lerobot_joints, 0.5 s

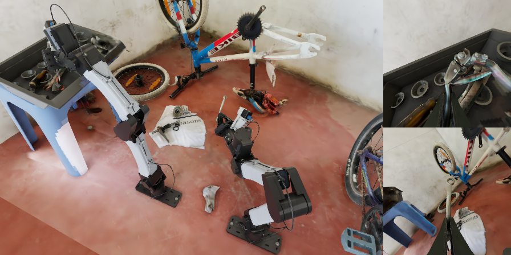R joints 42 71 27 51 -1 40, 290 56 271, 72 68 13, 59 -51 -63, 7. L joints 84 102 149 -68 10 16, 72 625 512, 26 90 -34, 92 -34 -21, 12. Camera -431 -162 983, 62 30 -72, 43 -90 -1
{"right_j1.pos": 42.0, "right_j2.pos": 70.9, "right_j3.pos": 27.4, "right_j4.pos": 51.1, "right_j5.pos": -0.8, "right_j6.pos": 39.6, "right_grip.pos": 7, "left_j1.pos": 84.1, "left_j2.pos": 102.0, "left_j3.pos": 149.4, "left_j4.pos": -67.6, "left_j5.pos": 9.5, "left_j6.pos": 16.3, "left_grip.pos": 13}

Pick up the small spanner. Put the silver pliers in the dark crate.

{"right_j1.pos": 41.9, "right_j2.pos": 71.2, "right_j3.pos": 27.5, "right_j4.pos": 51.2, "right_j5.pos": -1.0, "right_j6.pos": 39.5, "right_grip.pos": 0, "left_j1.pos": 84.0, "left_j2.pos": 102.4, "left_j3.pos": 149.6, "left_j4.pos": -67.8, "left_j5.pos": 9.9, "left_j6.pos": 16.6, "left_grip.pos": 49}
